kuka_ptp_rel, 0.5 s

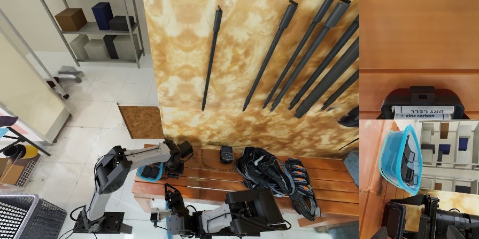R joints 95 91 19 42 61 -64, 122 -5 97, 84 49 -24, 21 12 97, 62. L joints -55 124 92 -58 0 -51, 235 -25 23, 0 0 -100, -7 -100 0, 61. Camera -77 -63 846, 64 1 -77, 1 -100 0

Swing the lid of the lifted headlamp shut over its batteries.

R: GRIP(62.4)
L: PTP_REL {A1 2.07, A2 -1.27, A3 8.34, A4 -11.44, A5 4.67, A6 -6.52}
L: GRIP(50.9)
